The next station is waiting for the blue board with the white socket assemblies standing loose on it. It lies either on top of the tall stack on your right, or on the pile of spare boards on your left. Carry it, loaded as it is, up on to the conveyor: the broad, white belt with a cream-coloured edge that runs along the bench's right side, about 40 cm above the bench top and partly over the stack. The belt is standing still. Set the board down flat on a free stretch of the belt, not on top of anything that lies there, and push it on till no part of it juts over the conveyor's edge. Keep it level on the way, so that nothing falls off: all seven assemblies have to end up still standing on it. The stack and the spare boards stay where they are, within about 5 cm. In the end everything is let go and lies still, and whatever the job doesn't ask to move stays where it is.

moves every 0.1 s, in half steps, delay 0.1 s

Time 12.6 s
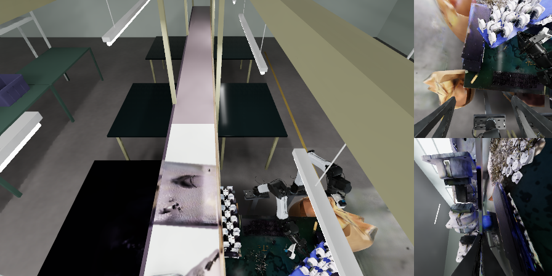C545 R667857338556517419491598515004 L708813402503588452400499494095

R434330484467536490497
R447336483464528487497
R457350485464520487497
R444338486464528487497
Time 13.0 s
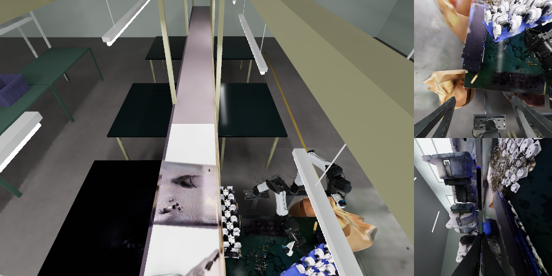C545 R661850338545518413491598516004 L708813402503588452400499494095

R451358487468524488497
R460362488468520488497
R443334487462530488497
R451344487464524487497
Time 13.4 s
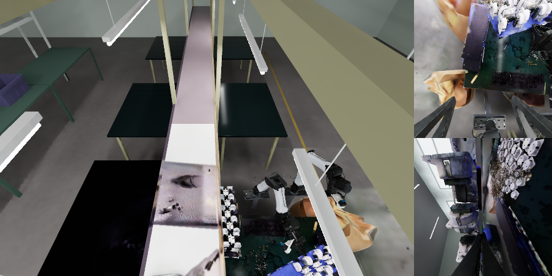C545 R657846338537520409490598517004 L708813402503588452400499494095

R460348488461520487497
R472352487460512485497
R453330486461524487497
R455332486461522487497
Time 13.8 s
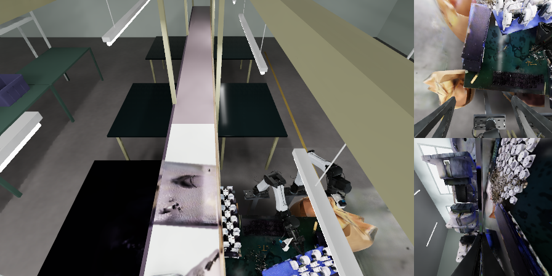C545 R652844338529522407490597520003 L708813402503588452400499494095

R461330487458520486497
R473336484456512483497
R479352486457508485497
R454330488458522486497
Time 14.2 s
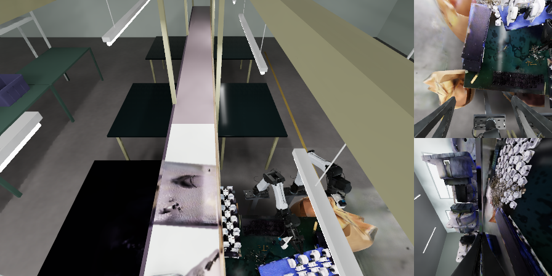C545 R650840338523521405490598520003 L708813402503588452400499494095

R454330488458522486497
R458338489458520486497
R444336494462530488497
R425344497469540490497
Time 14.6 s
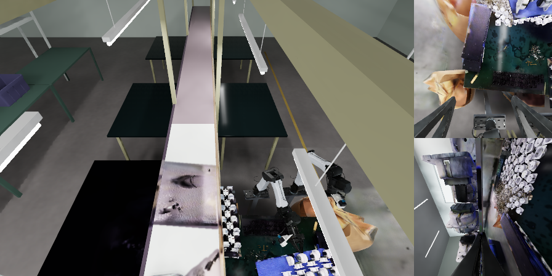C545 R645829337514515402492599514003 L708813402503588452400499494095

R434362498472534490497
R419350503471542491497
R408350505471548491497
R425370506474540492497
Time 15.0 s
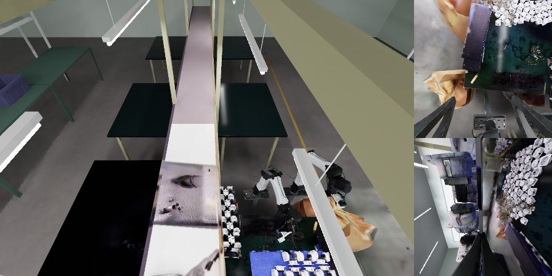C545 R637821336499514401492599514003 L708813402503588452400499494095

R413368508474544492497
R406376512475548493497
R396378513475552493497
R413388514475544493497
